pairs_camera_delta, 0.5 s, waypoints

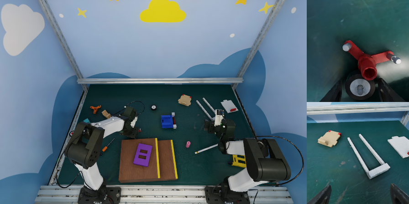R 359 113 951, 1 -42 91, 100 1 0, 92. L -135 197 971, 8 42 90, 95 23 -19, 55. Camera 892, -1 -63 -78

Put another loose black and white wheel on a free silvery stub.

R: rotation rx=+0.1 ry=+0.0 rz=+0.0 grip=+1 | L: position x=-21 y=-69 z=-45 rotation rx=-3.8 ry=-2.8 rz=-1.3
